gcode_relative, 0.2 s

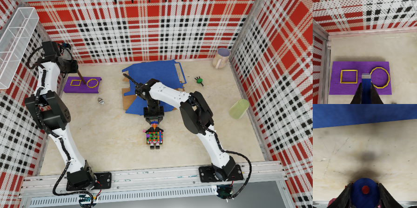R 271 -8 46, -28 -2 -96, 3 -100 1, 41. L 572 416 176, 64 -5 -77, -8 -100 0, 12. Camera -111 3 874, 51 -3 -86, -6 -100 0

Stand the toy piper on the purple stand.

T1 G91 G1 X-2.2 Y-0.1 Z29.5 A1.0 B0.9 C-0.1 S26.6
T2 G91 G1 X-6.8 Y-1.4 Z32.9 A0.1 B-1.6 C-0.6 S0.0
